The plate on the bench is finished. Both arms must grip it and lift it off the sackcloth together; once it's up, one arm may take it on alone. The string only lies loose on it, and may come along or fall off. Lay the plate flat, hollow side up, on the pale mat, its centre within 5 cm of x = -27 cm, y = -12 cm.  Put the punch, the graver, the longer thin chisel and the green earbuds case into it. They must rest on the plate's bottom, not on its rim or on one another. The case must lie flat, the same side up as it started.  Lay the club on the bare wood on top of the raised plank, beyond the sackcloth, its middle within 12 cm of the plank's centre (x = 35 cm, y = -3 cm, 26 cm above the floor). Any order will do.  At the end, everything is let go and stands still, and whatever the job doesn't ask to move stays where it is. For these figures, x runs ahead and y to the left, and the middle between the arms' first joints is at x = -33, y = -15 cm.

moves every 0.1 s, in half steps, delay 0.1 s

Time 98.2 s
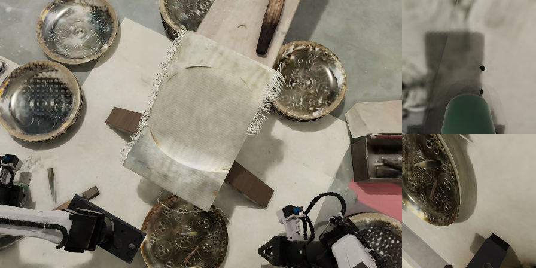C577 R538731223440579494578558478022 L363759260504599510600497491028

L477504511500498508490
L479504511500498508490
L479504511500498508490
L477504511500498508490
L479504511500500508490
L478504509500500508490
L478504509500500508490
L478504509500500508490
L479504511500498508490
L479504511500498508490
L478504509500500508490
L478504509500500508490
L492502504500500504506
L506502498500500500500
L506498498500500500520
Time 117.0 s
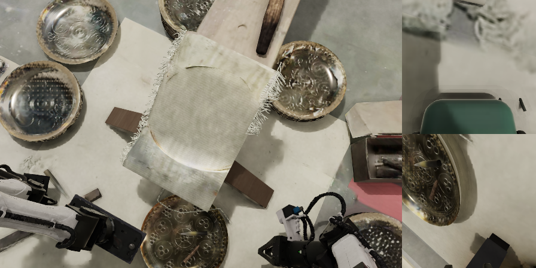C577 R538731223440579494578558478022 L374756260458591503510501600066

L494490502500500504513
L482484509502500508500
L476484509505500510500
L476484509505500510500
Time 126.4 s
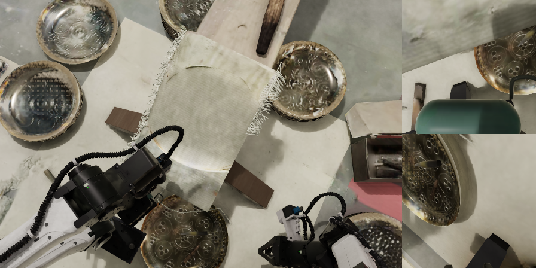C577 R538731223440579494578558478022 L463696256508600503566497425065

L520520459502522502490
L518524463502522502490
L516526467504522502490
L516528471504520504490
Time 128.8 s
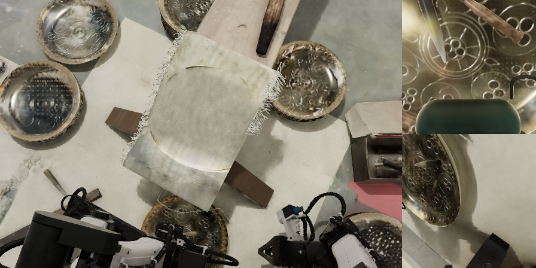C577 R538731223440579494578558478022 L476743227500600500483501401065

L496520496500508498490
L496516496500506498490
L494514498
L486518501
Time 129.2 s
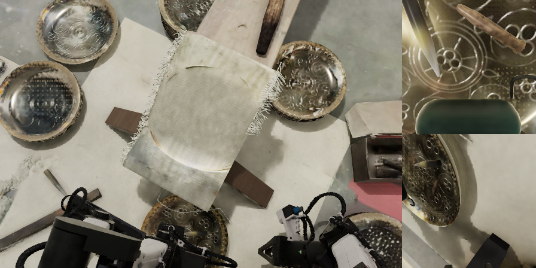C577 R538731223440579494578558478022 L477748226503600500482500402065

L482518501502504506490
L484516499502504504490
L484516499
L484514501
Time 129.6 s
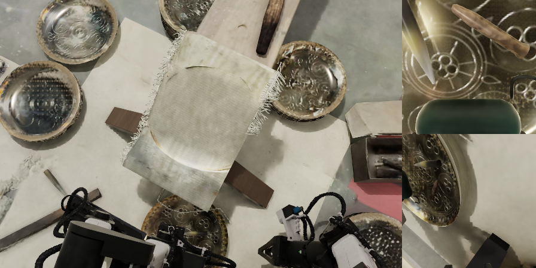C577 R538731223440579494578558478022 L477751226503600500480500402065

L484508503
L486502503
L486498503
L482498505502500506490
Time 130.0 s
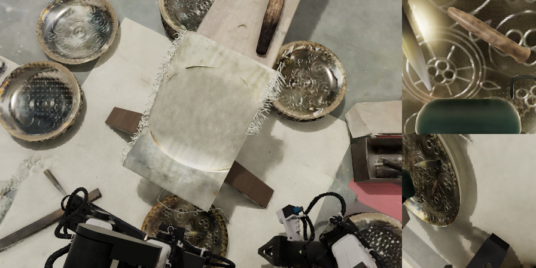C577 R538731223440579494578558478022 L477752226504600499480500402065

L482498505502500508490
L482498505502500508490
L484498505502500506490
L486498503502500506490
L488498503
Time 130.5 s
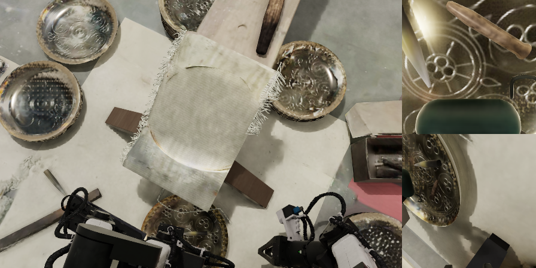C577 R538731223440579494578558478022 L476752226502600500480500402065

L494498502
hold
hold
L504498500
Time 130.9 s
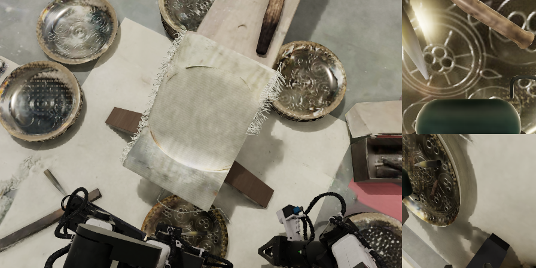C577 R538731223440579494578558478022 L475752226500600501479501402065

L504498500
L504498500
L504498500
hold
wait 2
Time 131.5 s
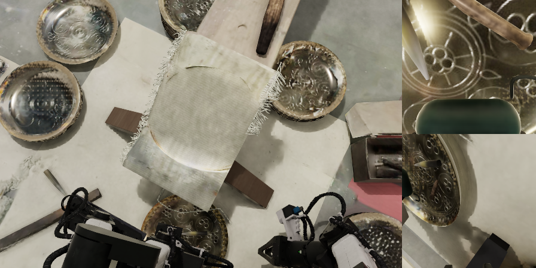C577 R538731223440579494578558478022 L475752226501600500479501402065

hold
L506510498500500496490
L512518495500500494490
L512524493500500494490
L510528493
L506526496
L504524498
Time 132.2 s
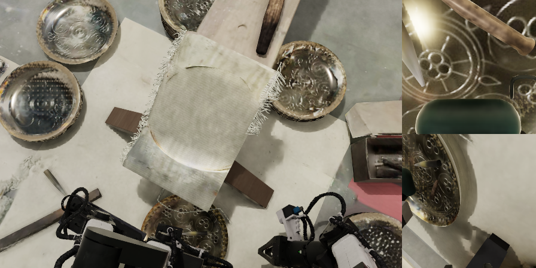C577 R538731223440579494578558478022 L475754225501600500480501402065

L504522498
L504520498
L506514498500502498514
L506512500500502498513
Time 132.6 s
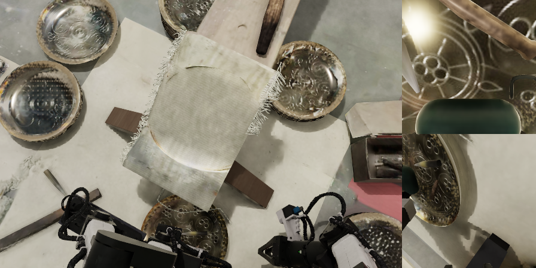C577 R538731223440579494578558478022 L475756225502600500480501402065

L504510500500502500512
L504510500
L504510500
L504508500
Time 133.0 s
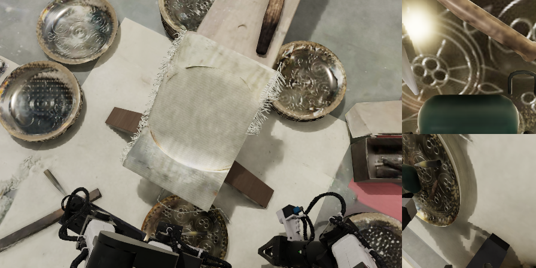C577 R538731223440579494578558478022 L475757225502600500480501402076

L504474500
L502442500500502500500
L494408504502500504500
L480390509503498512500
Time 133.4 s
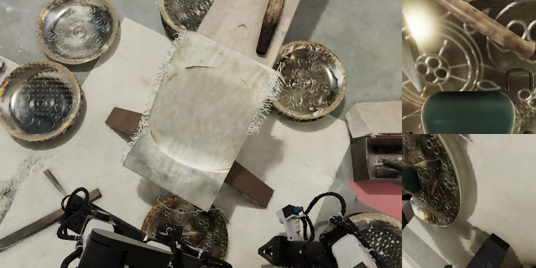C577 R538731223440579494578558478022 L476753225504600499480500402076

L465376522503488522500
L456368531504482528500
L444362545502470530500
L431362550498464530500
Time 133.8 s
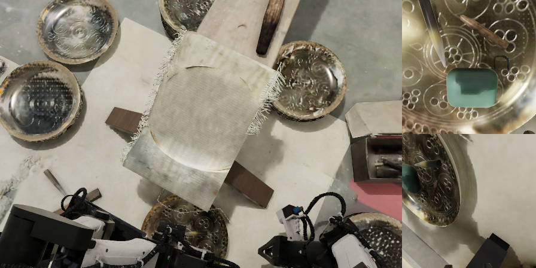C577 R538731223440579494578558478022 L479734226506600499485500401076

L419372555496456530500
L413382555494452528500
L415402549491452527500
L420416545489452523500
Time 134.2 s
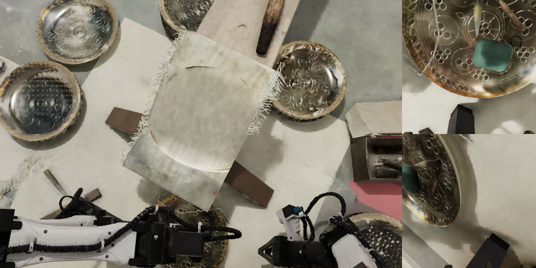C577 R538731223440579494578558478022 L475715237501600501510500400076

L426432538487452521500
L434440536487454517500
L440450531487456513494
L444456529488458509494
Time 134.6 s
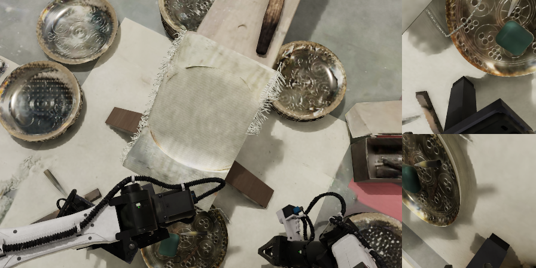C577 R538731223440579494578558478022 L466706247494600498540501408075

L443462527488460507492
L445466525490460505495
L445472525492460502494
L445476525494460502500
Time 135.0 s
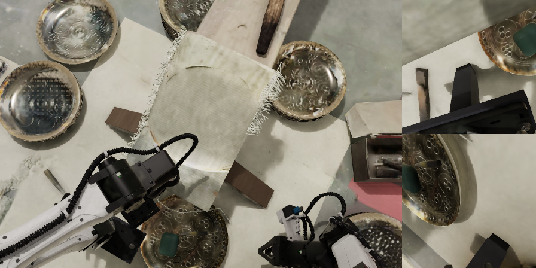C577 R538731223440579494578558478022 L459703255491599493564500423066

L441480525494460502494
L441484525496462502495
L437488526496462504493
L435494524496462504495
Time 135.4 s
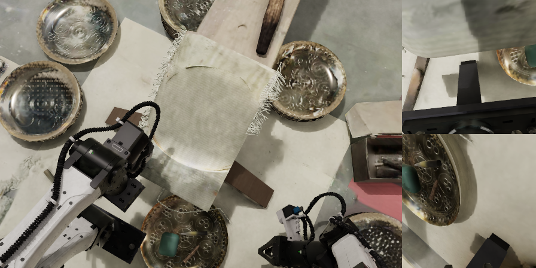C577 R538731223440579494578558478022 L450702261493599489583500445059

L429500524498462504494
L427506524500462504500
L423516524502464504494
L421526523502466504495
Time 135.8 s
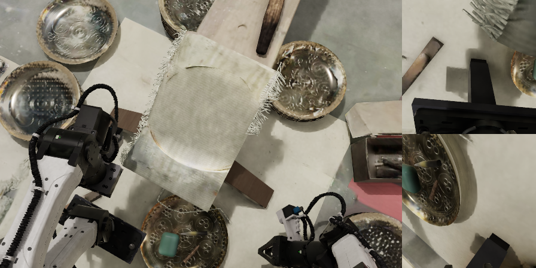C577 R538731223440579494578558478022 L439703265495599487596501470052

L443524513502480504500
L444532509502482504495
L442538509502480504500
L442536507502478502500
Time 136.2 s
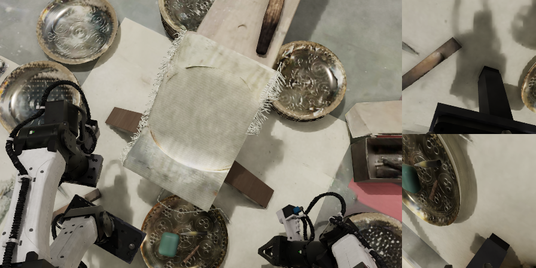C577 R538731223440579494578558478022 L429707269496599487599503489045

L438542508502478504500
L436546510506478504500
L438546506504478504500
L436550506506476504500
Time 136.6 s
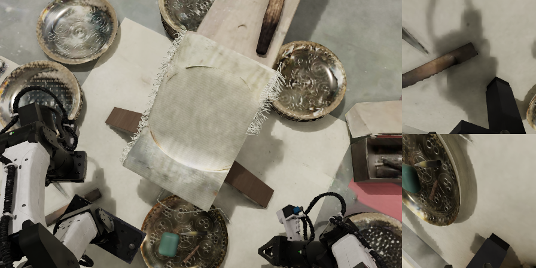C577 R538731223440579494578558478022 L419714270497599487600504507044

L434552510508476504500
L436552508508476504500
L436556508508474504500
L436558508510474505500
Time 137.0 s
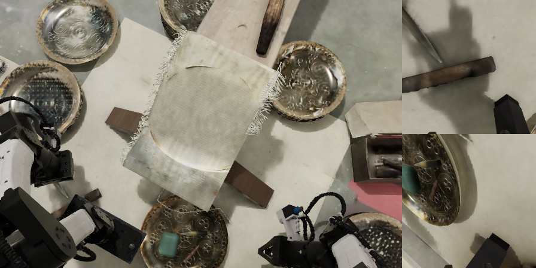C577 R538731223440579494578558478022 L408722270498599488597505523044

L438556508510474505500
L440560505510472503500
L438562508512470503500
L444558509512470503500
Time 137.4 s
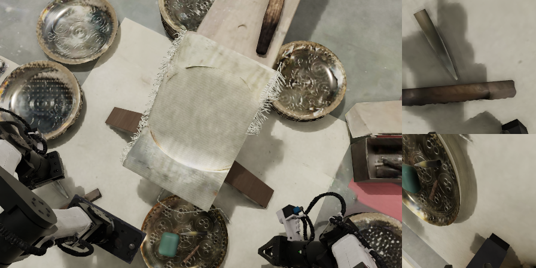C577 R538731223440579494578558478022 L399732270498599490592505539044

L449556513514468505500
L453552517516470505500
L457548516516470503500
L465538516516474503500
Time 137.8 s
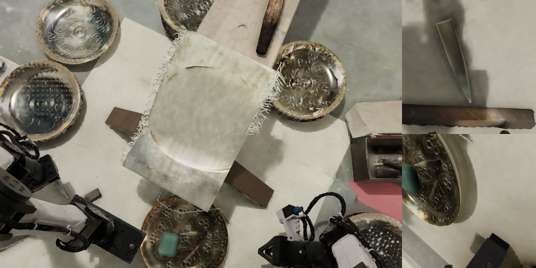C577 R538731223440579494578558478022 L392741269498600491585506552044

L471530520516476503500
L477524521514478501500
L483522519514480499500
L485518517512482499500
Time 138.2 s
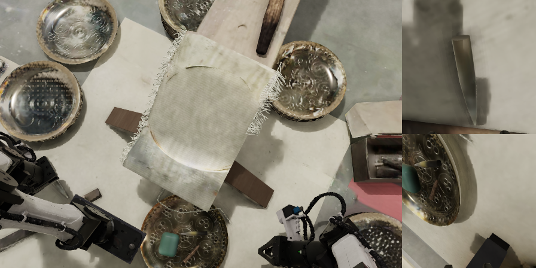C577 R538731223440579494578558478022 L389747269498600494580506560044

L483516517512484499500
L485514517512484499500
L487516517512484499500
L487512517512486499500
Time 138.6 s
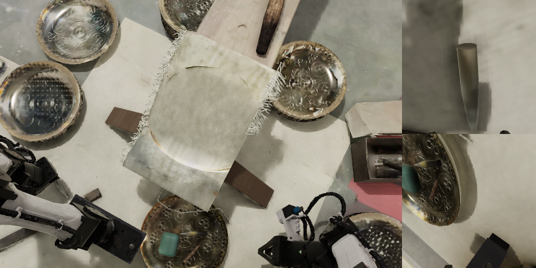C577 R538731223440579494578558478022 L388750269498600495576505565044

L489508515510488499500
L493502514510492497500
L493500512508494498500
L495500512508494498500
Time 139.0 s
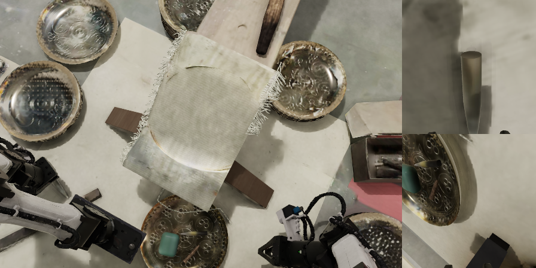C577 R538731223440579494578558478022 L387752269497600496574504567044

L495500512508494498500
L497498510506496498500
L498498508
L500500504
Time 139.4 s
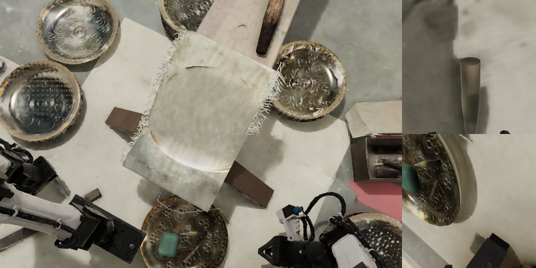C577 R538731223440579494578558478022 L386752271498600499573502568044

hold
L504500498
hold
hold
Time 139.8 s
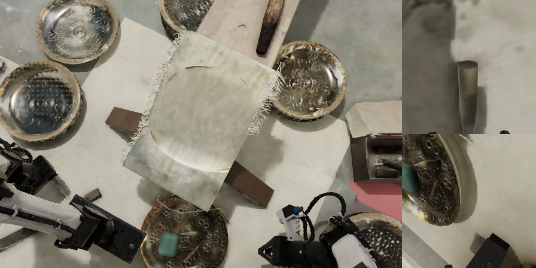C577 R538731223440579494578558478022 L386752271498600500573501569044

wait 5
L502510498
L500522498
L500530498
L496536500
L488528505
L486522507504502506500
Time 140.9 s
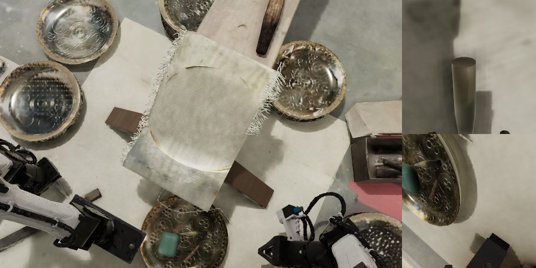C577 R538731223440579494578558478022 L388756270502600498573500569044

L486518507504502506500
L488520507502502506500
L490518507502502506500
L490516507502502506500
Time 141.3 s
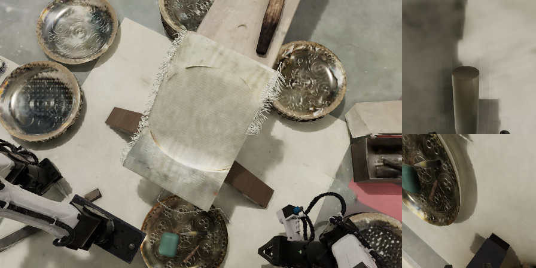C577 R538731223440579494578558478022 L388759270501600498572500569044

L488514507502502506500
L490512507502502506500
L492512504
L490510505
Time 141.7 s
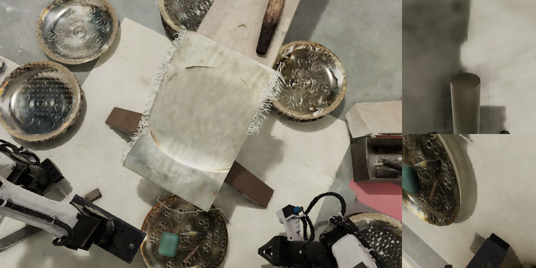C577 R538731223440579494578558478022 L388760270501600498572501569044

L492510504
L494510504
L494510504
L494508504502502504460
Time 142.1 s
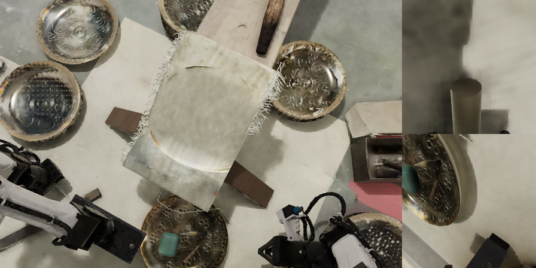C577 R538731223440579494578558478022 L387761270500600499572501569044

L494506504502502504460
L494504504502502504477
L494504502502502502485
L496504502500502502485
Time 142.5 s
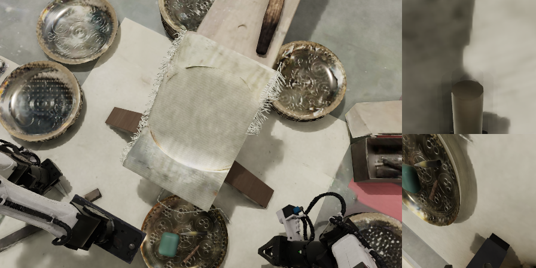C577 R538731223440579494578558478022 L387762270500600499572501569015

L496504502500502502485
L496504502
L496504502
L496504502
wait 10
L498474502
L496444502
L496412504500512502490
L498386506500524502490
